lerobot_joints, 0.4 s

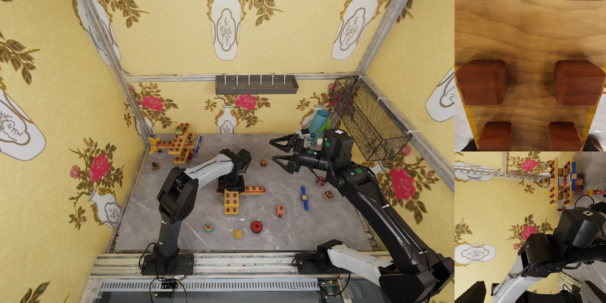R joints 18 62 68 -23 -40 73, 277 -98 389, 49 84 -23, -3 -25 -97, 79. L joints -42 115 92 -67 0 -41, 286 50 89, 0 0 -100, -1 -100 0, 63. Camera -141 58 882, 65 1 -76, 0 -100 -2
{"right_j1.pos": 18.3, "right_j2.pos": 62.2, "right_j3.pos": 68.1, "right_j4.pos": -23.4, "right_j5.pos": -40.2, "right_j6.pos": 73.1, "right_grip.pos": 90, "left_j1.pos": -42.0, "left_j2.pos": 115.2, "left_j3.pos": 92.3, "left_j4.pos": -66.8, "left_j5.pos": 0.1, "left_j6.pos": -41.1, "left_grip.pos": 71}

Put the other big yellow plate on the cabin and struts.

{"right_j1.pos": 18.3, "right_j2.pos": 62.2, "right_j3.pos": 68.1, "right_j4.pos": -23.4, "right_j5.pos": -40.2, "right_j6.pos": 73.1, "right_grip.pos": 90, "left_j1.pos": -42.0, "left_j2.pos": 118.0, "left_j3.pos": 89.9, "left_j4.pos": -67.6, "left_j5.pos": 1.0, "left_j6.pos": -41.1, "left_grip.pos": 25}
